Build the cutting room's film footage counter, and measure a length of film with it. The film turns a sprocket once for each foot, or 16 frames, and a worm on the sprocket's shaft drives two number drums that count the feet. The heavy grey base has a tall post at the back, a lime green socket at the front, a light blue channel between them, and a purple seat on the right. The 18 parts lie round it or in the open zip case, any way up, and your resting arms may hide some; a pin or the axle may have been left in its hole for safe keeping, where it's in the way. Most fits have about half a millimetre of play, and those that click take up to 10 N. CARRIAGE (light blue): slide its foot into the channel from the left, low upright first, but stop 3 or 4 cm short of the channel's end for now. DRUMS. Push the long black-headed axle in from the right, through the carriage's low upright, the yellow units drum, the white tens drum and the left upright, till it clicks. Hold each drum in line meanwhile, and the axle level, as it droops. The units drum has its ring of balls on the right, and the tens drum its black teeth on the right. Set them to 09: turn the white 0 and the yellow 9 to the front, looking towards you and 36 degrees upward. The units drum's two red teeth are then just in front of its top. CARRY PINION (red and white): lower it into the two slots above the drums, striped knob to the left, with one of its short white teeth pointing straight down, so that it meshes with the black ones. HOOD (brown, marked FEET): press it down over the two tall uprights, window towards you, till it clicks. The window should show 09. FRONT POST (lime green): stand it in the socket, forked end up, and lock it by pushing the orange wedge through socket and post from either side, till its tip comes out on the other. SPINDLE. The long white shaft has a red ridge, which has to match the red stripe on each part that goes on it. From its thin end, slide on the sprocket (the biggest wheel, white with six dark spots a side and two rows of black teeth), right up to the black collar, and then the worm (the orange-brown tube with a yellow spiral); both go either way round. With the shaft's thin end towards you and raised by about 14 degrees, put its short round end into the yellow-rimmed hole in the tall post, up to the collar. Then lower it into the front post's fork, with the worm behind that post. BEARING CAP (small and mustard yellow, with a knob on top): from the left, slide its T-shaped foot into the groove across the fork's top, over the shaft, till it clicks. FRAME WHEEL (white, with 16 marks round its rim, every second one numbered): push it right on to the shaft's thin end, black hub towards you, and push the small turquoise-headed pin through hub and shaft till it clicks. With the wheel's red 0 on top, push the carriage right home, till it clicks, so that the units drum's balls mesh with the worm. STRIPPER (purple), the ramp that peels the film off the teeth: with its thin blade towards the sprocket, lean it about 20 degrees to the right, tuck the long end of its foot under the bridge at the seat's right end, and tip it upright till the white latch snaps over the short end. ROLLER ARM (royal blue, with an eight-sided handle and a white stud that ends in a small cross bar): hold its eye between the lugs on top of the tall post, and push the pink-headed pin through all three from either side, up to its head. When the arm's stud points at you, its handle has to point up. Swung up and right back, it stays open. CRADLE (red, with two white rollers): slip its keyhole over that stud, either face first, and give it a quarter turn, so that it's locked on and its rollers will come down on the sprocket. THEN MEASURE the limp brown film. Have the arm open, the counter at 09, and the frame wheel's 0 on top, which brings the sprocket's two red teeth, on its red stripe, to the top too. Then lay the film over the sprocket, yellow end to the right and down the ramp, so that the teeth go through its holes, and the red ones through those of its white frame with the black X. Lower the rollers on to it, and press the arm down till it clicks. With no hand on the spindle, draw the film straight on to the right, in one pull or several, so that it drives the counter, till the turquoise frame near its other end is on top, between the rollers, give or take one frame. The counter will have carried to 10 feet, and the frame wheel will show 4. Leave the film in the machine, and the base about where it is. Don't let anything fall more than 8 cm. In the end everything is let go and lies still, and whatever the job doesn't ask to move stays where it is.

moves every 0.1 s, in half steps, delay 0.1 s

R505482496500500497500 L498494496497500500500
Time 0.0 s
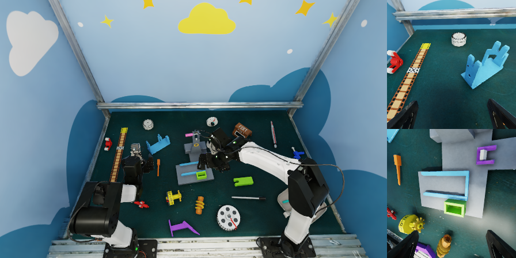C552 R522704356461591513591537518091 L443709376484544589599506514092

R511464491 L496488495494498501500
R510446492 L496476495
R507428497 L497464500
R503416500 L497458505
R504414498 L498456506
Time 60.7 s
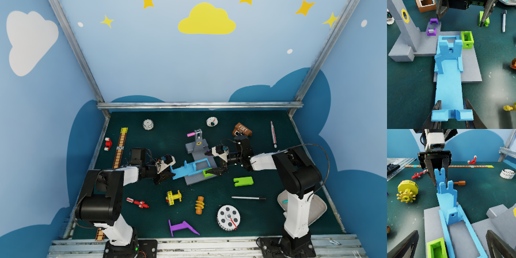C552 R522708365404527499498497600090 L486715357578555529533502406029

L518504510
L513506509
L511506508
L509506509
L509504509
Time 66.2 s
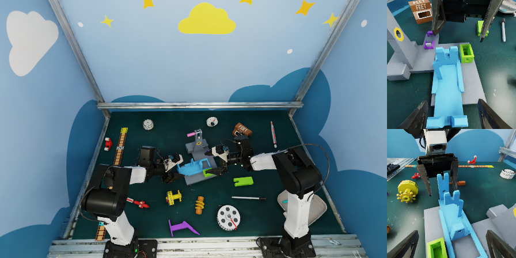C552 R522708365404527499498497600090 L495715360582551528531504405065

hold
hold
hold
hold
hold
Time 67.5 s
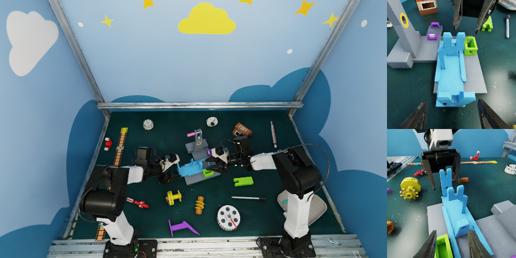C552 R523711363405531496496501600023 L489715359579554530535501406065

R520502502501498491484 L485466477505510496500
R525498506501500491500 L485466477505510496500
R529498508501502491500 L483466478506510495500
R530498506502500490500 L483466478506508495500
R527498507502500490500 L486466478505508493500
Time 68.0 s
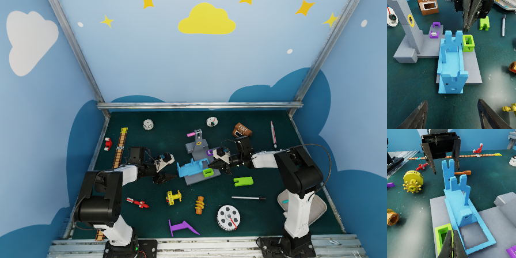C552 R527713363407536494495503600003 L484712358579554530535501406065

R528498505502500490500 L488466479506508495500
R529500504502500490500 L489466480506508495500
R530502502502500490500 L489466485506508495500
R531502505502500490500 L488466489508506496500
R531504505501500488500 L494470491506506495500
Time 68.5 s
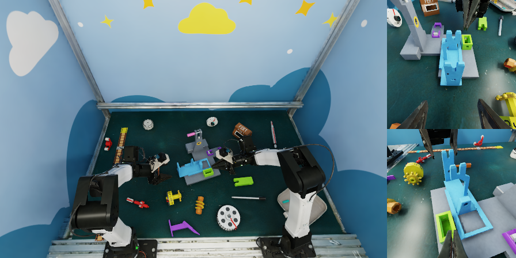C552 R532715363409541494495504600003 L479709357579554530535501406065

R532504503501498488500 L502476490506508495500
R535508503499498487500 L508478489506508495500
R536512501498498486500 L510480490506508495500
R536518501497500483500 L509480491506506495500
R535524503495502482500 L509480491506506495500
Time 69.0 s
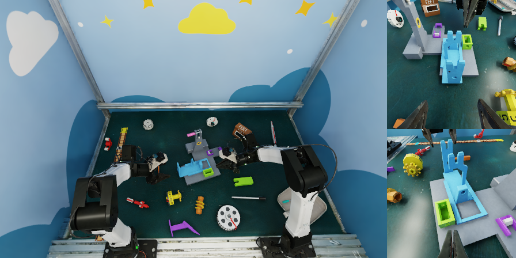C552 R537716365412547494495502600003 L478708356579553530534502406065

R522528503494502484500 L507482493506504495500
R511528505496502485500 L506490495502504497500
R496528502495502489500 L503498495
R487532498493500493500 L502502497
R482532497493500495500
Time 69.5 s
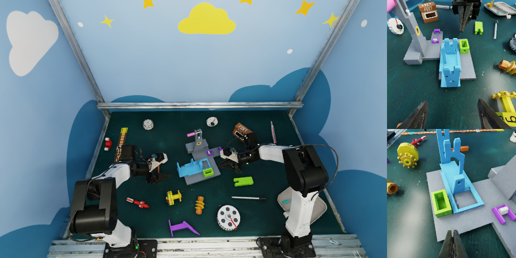C552 R540718366415552496496501600003 L479706355581551529532503405065

R477528494493500495500
R481522496495502497500
R483522493494502498500
R485526490492500497500
R487530484491500496500
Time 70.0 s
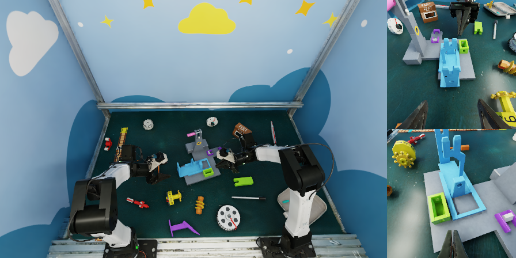C552 R536719366415552496496500600003 L479706355581551529532503405065

R490532483489500495500
R494528484489500495500
R499526487491500496500
R501524488491500496500
R501524488491500496500
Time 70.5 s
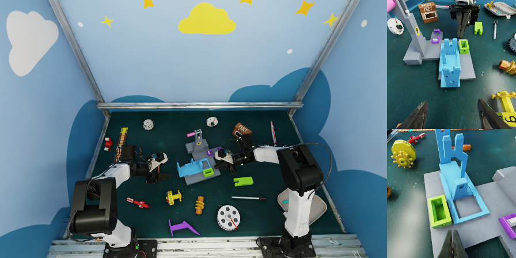C552 R534720366415553496495501600003 L479705355581551529532503405065

R501524488491500496500
R501520488492500497500
R500512490494500498500
R500506493
R501502496
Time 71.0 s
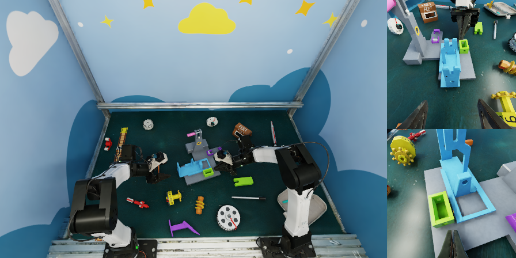C552 R534723364416554494495504600003 L479706355581551529532503405065

R501502496
hold
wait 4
R496500499
R490498498499502502500
R486498495
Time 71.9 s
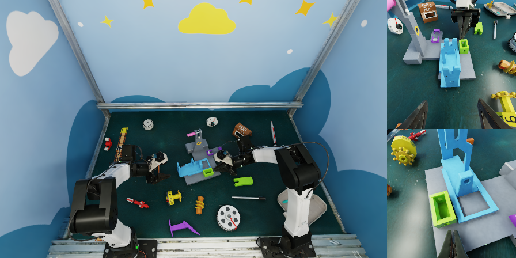C552 R534723363416554493495506600003 L479706355581551529532503405065

R485496497
R483492500
R483490503
R478490499506498502500
R475490497506498502500
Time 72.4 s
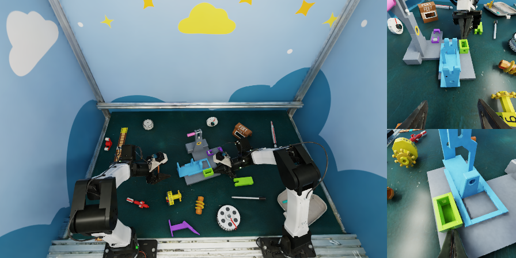C552 R533724362416554493497509600003 L479706355581551529532503405065

R471488492508496503500
R466488489508496503500
R463488486508494503500
R458488483508492503500
R453488479508490503500
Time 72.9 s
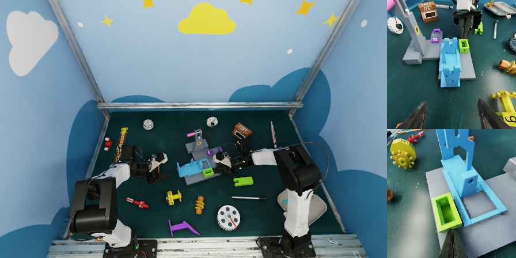C552 R533724362416554494500510599003 L479706355581551529532503405065

R451488475507490505500
R447488470508488506500
R444488465507486507500
R500500500500500500500
R500500500
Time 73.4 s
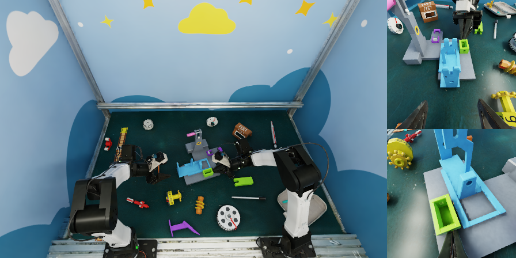C552 R532724362416555496501509600003 L479706355581551529532503405065

hold
R497500498
R499500494500494500538
R500500493502490501538
R499500480496486502521
